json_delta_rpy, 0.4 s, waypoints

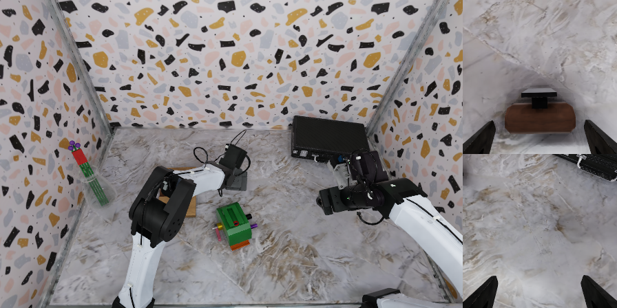R 293 -237 175, 51 11 -85, 23 -97 1, 87. L 465 67 29, 60 -6 -80, -10 -100 0, 97. Camera -136 88 848, 66 -4 -75, -2 -100 3

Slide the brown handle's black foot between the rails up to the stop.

{"right": {"position": {"x": -0.3, "y": -0.1, "z": -0.2}, "rotation": {"roll": 0.0, "pitch": 0.1, "yaw": -0.1}, "grip": 0.88}, "left": {"position": {"x": 10.9, "y": -2.3, "z": -12.1}, "rotation": {"roll": -0.3, "pitch": -0.3, "yaw": 0.1}}}
